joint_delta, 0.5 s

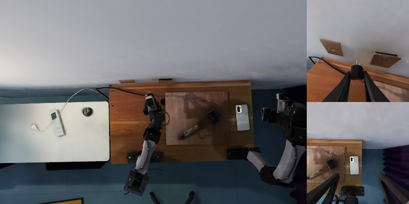R joints -13 76 99 -85 -4 -12, 272 -354 309, 45 -1 -89, 0 -100 2, 92. L joints -22 69 32 13 -29 -18, 363 253 171, 92 15 -37, 19 -98 8, 31. Camera 271 238 1450, 5 0 -100, -4 -100 0

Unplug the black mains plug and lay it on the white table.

L834433597242668410469
